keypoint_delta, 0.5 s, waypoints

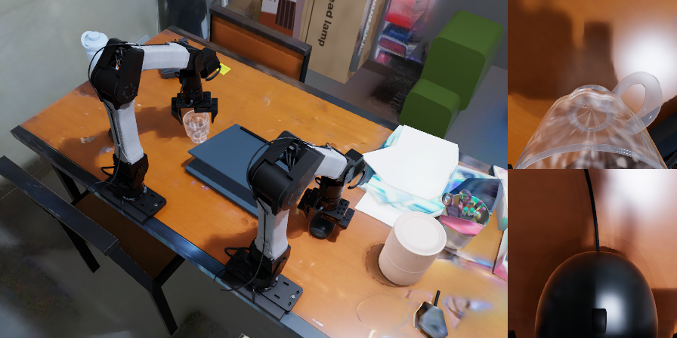R 191 994 627, -1 100 -1, 87 0 -49, 95. L -182 933 965, -1 100 0, 100 1 7, 95. Camera 1014, 0 77 63, 100 0 0

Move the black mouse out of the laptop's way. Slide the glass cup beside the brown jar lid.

R499490500536501481466501520 L498497500476499498528500499
